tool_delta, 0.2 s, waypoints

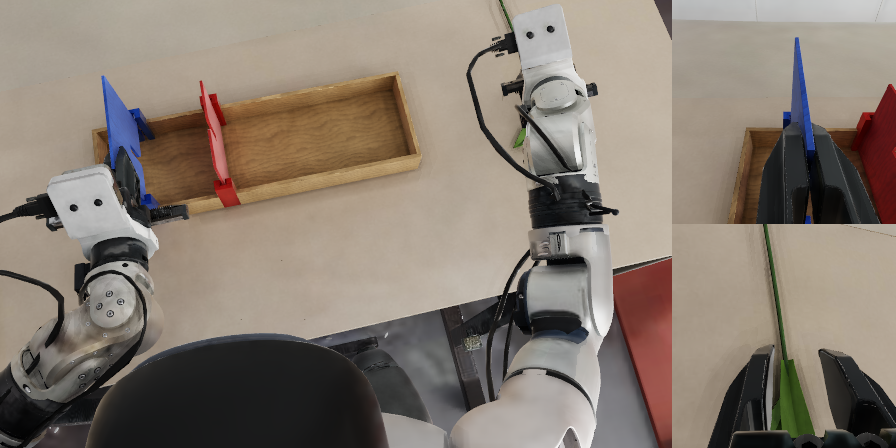R 247 636 382, 17 69 70, 93 -34 12, 27. L -218 551 235, -21 24 95, 98 0 21, 3. Camera 682, 0 96 29, 100 0 0

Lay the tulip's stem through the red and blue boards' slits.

R503500508494502497499 L500500500500500500497
